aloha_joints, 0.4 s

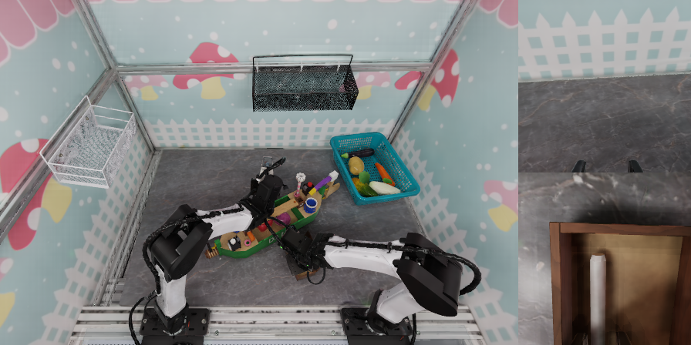R joints 57 89 44 -33 9 36, 176 -84 24, 24 8 -97, 34 -94 0, 17. L joints -44 109 66 21 -39 -11, 446 24 179, 96 -4 -29, -5 -100 -4, 24. Camera -118 47 886, 63 0 -78, 0 -100 0
[-0.769, 1.900, 1.158, 0.373, -0.687, -0.195, 0.26, 0.992, 1.556, 0.774, -0.575, 0.153, 0.627, 0.18]

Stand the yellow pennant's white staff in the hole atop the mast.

[-0.769, 1.900, 1.158, 0.373, -0.687, -0.195, 0.26, 0.983, 1.555, 0.763, -0.558, 0.132, 0.611, 0.15]
